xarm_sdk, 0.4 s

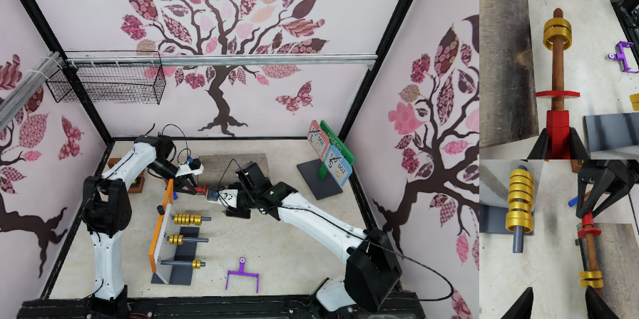R 282 -20 183, 33 60 -73, 94 -9 34, 53. L 370 101 132, -23 -69 -68, -97 13 20, 20. Camera -124 -51 889, 64 -2 -77, -2 -100 0
right.set_servo_cartesian([282.3, -19.9, 182.8, 155.0, -36.0, 99.6])
right.set_gripper_position(484)
left.set_servo_cartesian([370.4, 101.2, 132.4, 163.4, -44.8, -85.6])
left.set_gripper_position(180)

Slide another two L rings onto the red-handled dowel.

right.set_servo_cartesian([247.5, 25.6, 153.7, 163.5, -39.7, 95.7])
right.set_gripper_position(472)
left.set_servo_cartesian([370.4, 101.1, 132.6, 163.4, -44.7, -85.6])
left.set_gripper_position(0)
